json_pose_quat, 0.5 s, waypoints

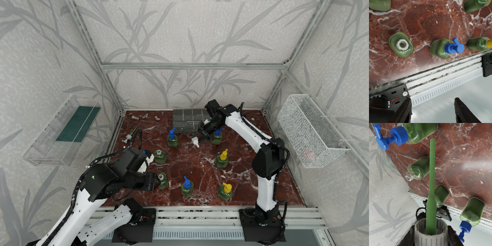R 329 8 212, -14 67 -73, -37 -72 -59, 32. L 91 189 254, 22 -44 -87, -17 -90 41, 47. Camera -115 56 886, 64 1 -77, 1 -100 -1
{"right": {"position": [0.329, 0.008, 0.212], "rotation": [0.342, -0.917, 0.154, 0.134], "gripper": 0.032}, "left": {"position": [0.091, 0.189, 0.254], "rotation": [0.219, 0.965, -0.060, 0.128], "gripper": 0.047}}

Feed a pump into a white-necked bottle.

{"right": {"position": [0.278, 0.077, 0.234], "rotation": [0.346, -0.867, 0.214, 0.289], "gripper": 0.000}, "left": {"position": [0.098, 0.212, 0.224], "rotation": [0.205, 0.972, 0.051, 0.102], "gripper": 0.046}}
